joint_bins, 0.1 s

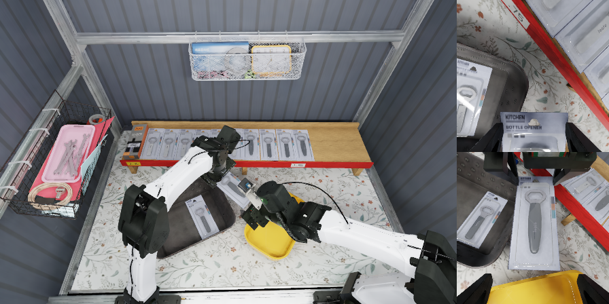R joints 51 78 52 -17 14 -7, 274 -27 167, 62 40 -67, 69 -68 24, 89. L joints -33 114 102 -62 -12 -78, 393 85 148, 34 0 -94, 68 -69 25, 67. Camera -107 54 902, 62 -1 -78, -2 -100 -1

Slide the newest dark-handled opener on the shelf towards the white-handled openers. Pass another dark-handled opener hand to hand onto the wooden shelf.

128 132 129 131 128 128 243 128 128 128 128 128 128 149
